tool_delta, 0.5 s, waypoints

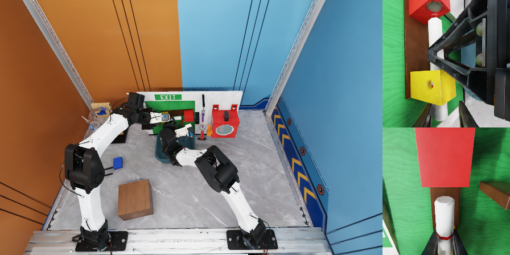R -108 702 638, 2 2 100, 0 100 -2, 18. L -176 697 626, 47 73 50, 1 56 -83, 33. Camera 888, -1 77 64, 100 1 0

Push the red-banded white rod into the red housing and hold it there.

R496498494500506500493 L485524432501497482501
